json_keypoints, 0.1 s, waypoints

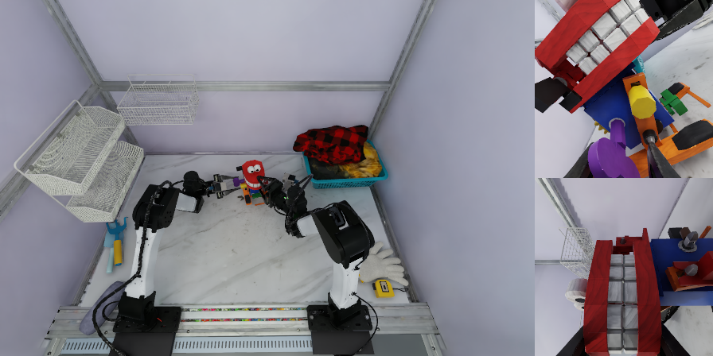R 431 -50 171, 72 70 -3, -2 -2 -100, 53. L 488 51 94, 18 -98 4, -76 -16 -63, 43. Camera -105 -70 883, 62 -1 -79, -1 -100 1
{"right": {"points": [344.7, -133.7, 174.1, 431.3, -49.4, 207.6, 429.8, -50.6, 134.3]}, "left": {"points": [466.5, 168.8, 89.6, 464.3, 45.7, 74.3, 512.2, 56.1, 113.8]}}

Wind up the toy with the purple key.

{"right": {"points": [343.9, -133.1, 179.2, 430.2, -49.9, 196.3, 430.7, -50.1, 163.5]}, "left": {"points": [460.6, 200.3, 94.0, 458.0, 76.5, 83.5, 516.5, 90.0, 106.2]}}
